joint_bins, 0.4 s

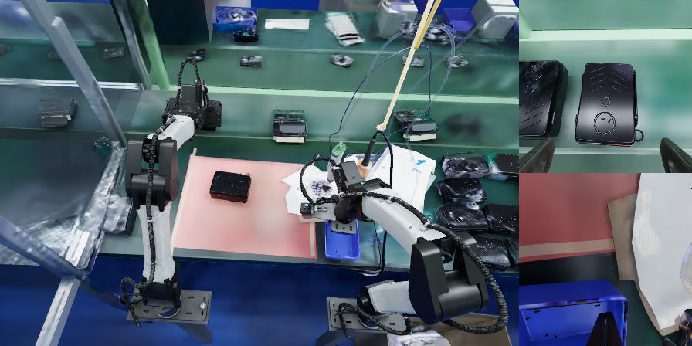R joints 17 78 45 -46 -3 -69, 236 -179 53, 17 11 -98, 98 -7 16, 2. L joints -2 125 95 -10 -2 0, 597 244 101, 76 1 -65, 0 -100 -2, 93. Camera -164 23 891, 56 2 -83, 5 -100 1

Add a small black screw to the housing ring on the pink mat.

129 126 129 127 128 128 0 128 128 128 128 128 128 255
